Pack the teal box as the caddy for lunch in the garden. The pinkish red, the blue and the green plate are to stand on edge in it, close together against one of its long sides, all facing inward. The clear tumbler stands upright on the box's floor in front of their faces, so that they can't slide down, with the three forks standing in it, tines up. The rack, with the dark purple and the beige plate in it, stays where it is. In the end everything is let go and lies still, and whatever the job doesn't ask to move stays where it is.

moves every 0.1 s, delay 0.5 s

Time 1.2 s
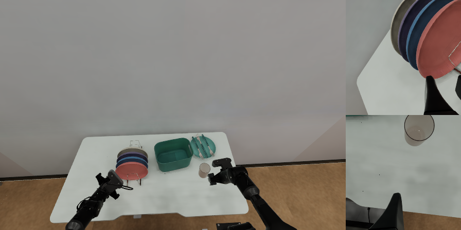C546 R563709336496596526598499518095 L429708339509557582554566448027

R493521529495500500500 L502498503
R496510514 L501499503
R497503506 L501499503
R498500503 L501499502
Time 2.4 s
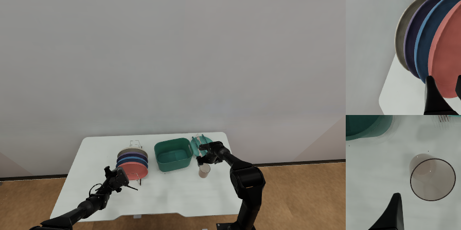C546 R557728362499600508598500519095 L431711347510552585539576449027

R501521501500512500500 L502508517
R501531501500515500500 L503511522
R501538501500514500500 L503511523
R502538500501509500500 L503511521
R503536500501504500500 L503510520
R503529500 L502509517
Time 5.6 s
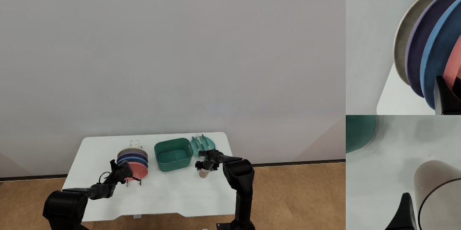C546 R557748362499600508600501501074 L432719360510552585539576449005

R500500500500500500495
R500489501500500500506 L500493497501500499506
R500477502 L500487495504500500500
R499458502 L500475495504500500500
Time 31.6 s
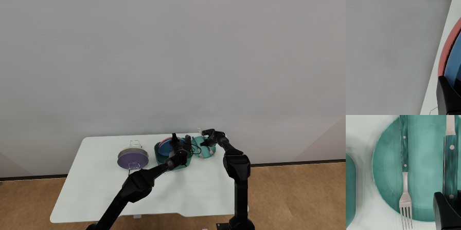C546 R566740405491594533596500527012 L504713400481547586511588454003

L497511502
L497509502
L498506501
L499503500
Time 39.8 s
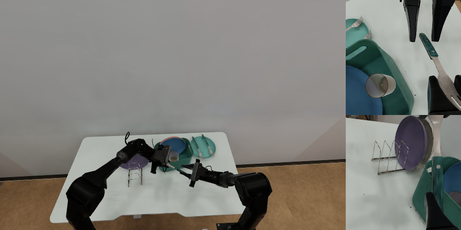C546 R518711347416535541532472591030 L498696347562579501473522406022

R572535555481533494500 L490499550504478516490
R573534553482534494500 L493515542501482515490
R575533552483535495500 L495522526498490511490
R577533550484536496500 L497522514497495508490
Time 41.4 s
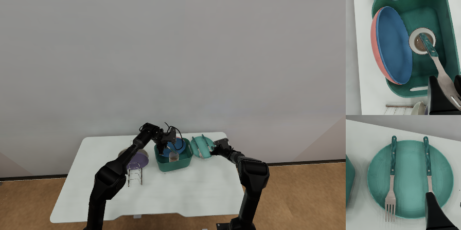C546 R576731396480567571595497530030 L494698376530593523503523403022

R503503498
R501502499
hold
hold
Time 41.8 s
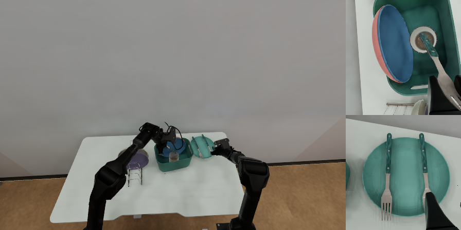C546 R579732395483570570596496527030 L494697377529593523503523403022

hold
hold
R498507508500500501505 L500511502499500501490
R497514515500500501505 L501521504499500502490
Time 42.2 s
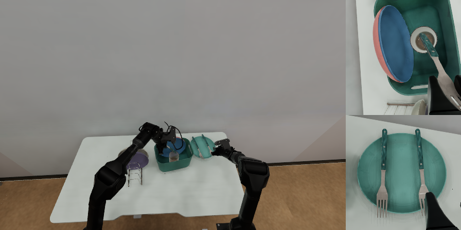C546 R580733395484570569596495526030 L494697377530593524503524403022

R493525532 L503533506497501503490
R488531546501500502500 L505542508496501504490
R487537544 L506545509496501504490
R487540535 L508542510496501503490
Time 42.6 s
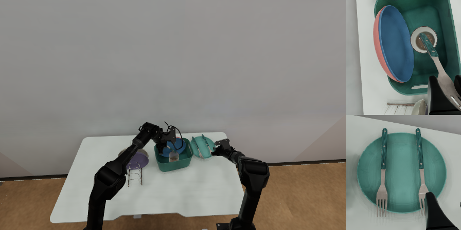C546 R580735396484571569596495527033 L494697377529593524503524403022

R490536522 L509537511497501502490
R494529513499500501500 L509535511498502502490
R495521508 L507531509498502502490
R496517507 L506527507498502502490
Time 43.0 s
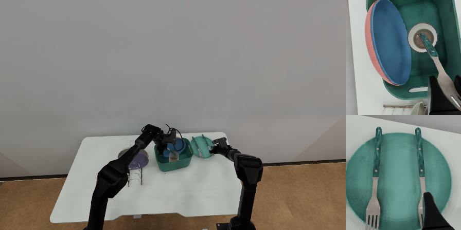C546 R578745407484570569596495528034 L494707377526595519503519402022

R495509505 L504517506499501501515
R495503504 L503510503500501500515
R494498504 L501505502500501500512
R494496504 L501504501
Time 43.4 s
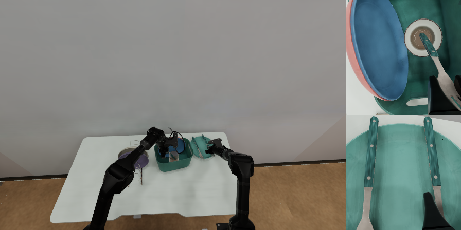C546 R576757412483572568596497527034 L496719380523596515502515401022

R494496504 L501504501
R494496503 L501504501
R495497503 L501504501
R496497502 L501503501
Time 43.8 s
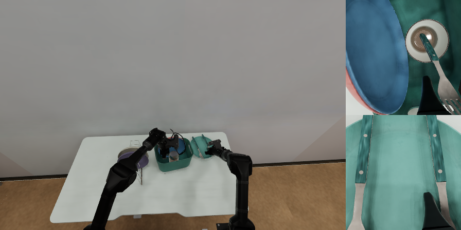C546 R577760412484572567596496527034 L497722381523596514502514401035

R498498501 L501502501
hold
hold
hold
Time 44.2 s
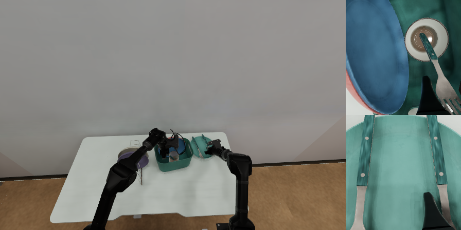C546 R576760413483572568596497527034 L496723381523596514501514401035

hold
hold
R500500500500500500466
R500500500500500500466
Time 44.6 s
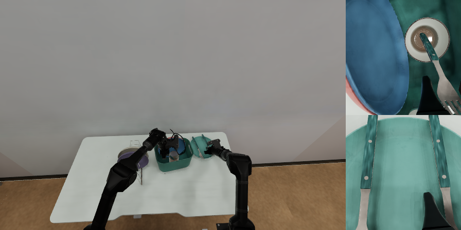C546 R575759413483571568596497527034 L497723381523596514500514401035

R500500500500500500480
R500500500500500500492
R500500500500500500492
R500500500500500500492
R500488500 L498489498
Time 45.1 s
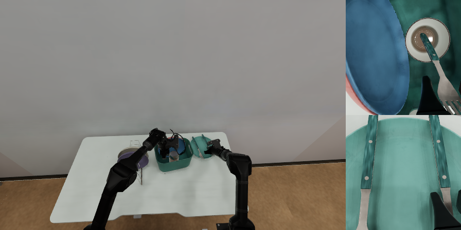C546 R575759413483571568596497528009 L497723381523596514500514401035

R499476500 L495478497501500499500
R495460500500505502492 L489463494502498499500
R491451498499509502492 L483451491503496498500
R472450494495525509492 L469441489506487497500
R453451491491538515492 L456436488509478496500
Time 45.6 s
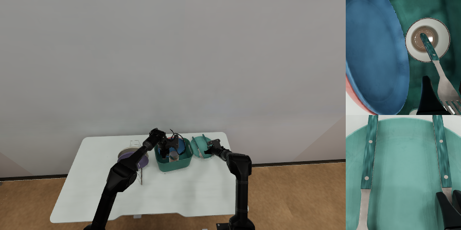C546 R575759413483571568596497527009 L497723382523596514501514401035

R439451483488546524492 L447434490513472493500
R437449476486548531492 L443432492517469491500
R438445472485546536492 L445437492519471490534
R441443470484544538492 L449442491519473489534
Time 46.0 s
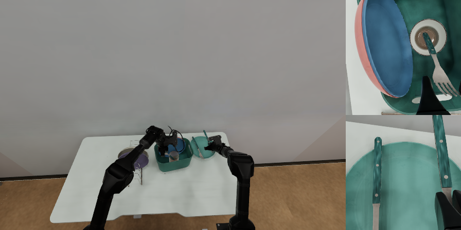C546 R572744414487570570598500518009 L493709380525595519505519402035

R439443467482539539492 L462458493515480491520
R437444465480536540492 L473471495511486494500
R435447463477533542492 L485486497506493497500
R434449461474530543492 L492496498502497499500
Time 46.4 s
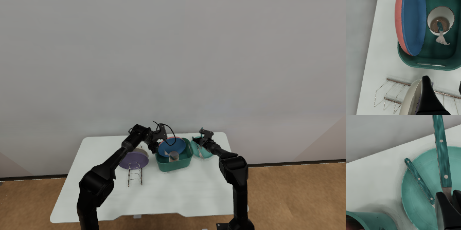C546 R550727407500578562591525468009 L476687376523587543537533413049

R434454460470528544492 L495500499
R434458460468525544492 L497500499
R443482466467521536492 L497500499
R450506473467516529492 L497500498
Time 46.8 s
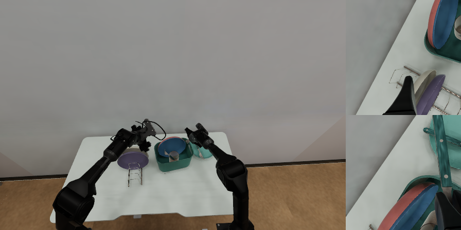C546 R526706396484588544546546424009 L467674374521578559554541427069

R469525483476508516492 L498500498
R485532491484503507492
R496522495492500501492
R499513496496500500492
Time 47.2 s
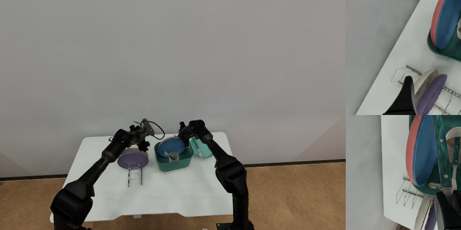C546 R506693385455586524504528404009 L466675374520578559554541427069

R500507496
R500505497
R501503497
R501503497
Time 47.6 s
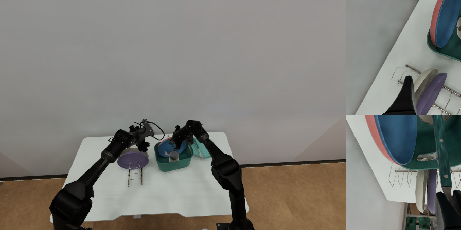C546 R500700382448584512497512401009 L466674374520578559554541427069

R500503497
R500501498
hold
hold
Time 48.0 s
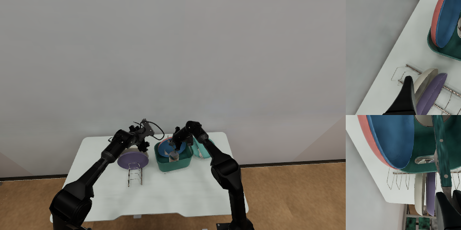C546 R500701382448585511497511401009 L466674374520578559555541427069

R500510500500498500492
R500519500501497501492
R501530501502495501492
R502537503502496501492
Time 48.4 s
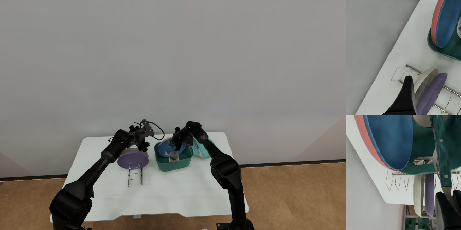C546 R500702382448585511497511401009 L466674374520578559555541427069

R503539505502497501492
R505539506
R506538505
R506537505
R506532504
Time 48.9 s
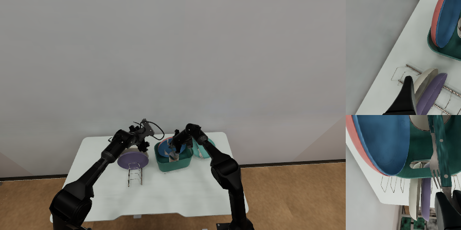C546 R500711380446584508503512401009 L466674374520578559555541427069

R506527504
R505517504501501500522
R504509504501501500522
R503504503501501500516
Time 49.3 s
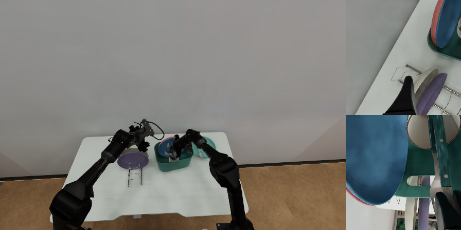C546 R501723380445583508504512401009 L466674374520578559555541427069

R504504503
R504504502
R503503502
R502503501
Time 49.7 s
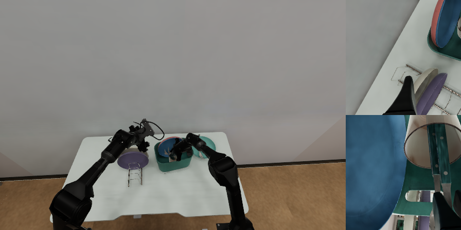C546 R501727380445583509504513401028 L466674374520578559555541427069

R501502500
hold
hold
hold
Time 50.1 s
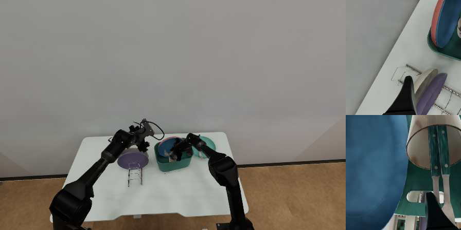C546 R502728381445583509503514401029 L466674374520578559555541427069

R506491499
R512482498
R523472496503498496500
R531463494507495493500
R544470494517487482500
R553480496525480473500
